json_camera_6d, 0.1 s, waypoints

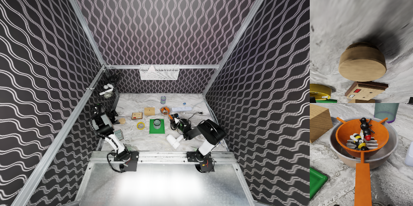R 179 166 933, -46 -38 81, 87 -38 31, 46. L -366 159 905, 39 43 81, -41 -71 57, 92. Camera 887, -1 -63 -78
{"right": {"position": [0.179, 0.166, 0.933], "rotation": [-0.190, -0.842, -0.504, 0.870, -0.383, 0.312], "gripper": 0.046}, "left": {"position": [-0.366, 0.159, 0.905], "rotation": [-0.826, 0.556, 0.098, -0.409, -0.709, 0.574], "gripper": 0.092}}

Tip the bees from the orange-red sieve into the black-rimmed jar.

{"right": {"position": [0.170, 0.155, 0.941], "rotation": [-0.199, -0.836, -0.511, 0.865, -0.395, 0.309], "gripper": 0.045}, "left": {"position": [-0.366, 0.159, 0.905], "rotation": [-0.825, 0.555, 0.105, -0.406, -0.713, 0.572], "gripper": 0.093}}
